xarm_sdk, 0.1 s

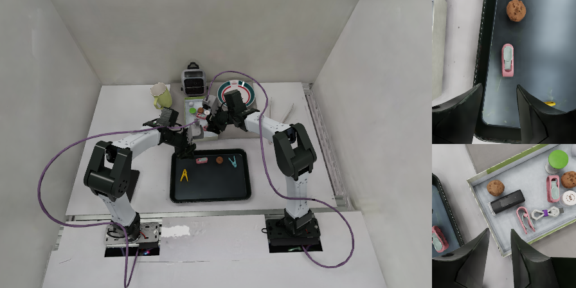R 428 6 108, 30 77 -57, 92 -39 -4, 27. L 316 81 80, 4 -72 -69, -99 -14 8, 41. Camera -160 4 969, 50 -2 -87, -3 -100 1
right.set_servo_cartesian([427.8, 5.8, 107.9, -175.9, -55.5, 63.6])
right.set_gripper_position(261)
left.set_servo_cartesian([315.9, 80.7, 80.0, 173.2, -45.9, -77.1])
left.set_gripper_position(405)

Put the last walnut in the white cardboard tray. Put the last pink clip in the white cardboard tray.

right.set_servo_cartesian([392.8, -8.0, 112.9, -179.2, -57.5, 63.8])
right.set_gripper_position(253)
left.set_servo_cartesian([305.1, 55.6, 71.7, 177.4, -58.5, -78.6])
left.set_gripper_position(396)
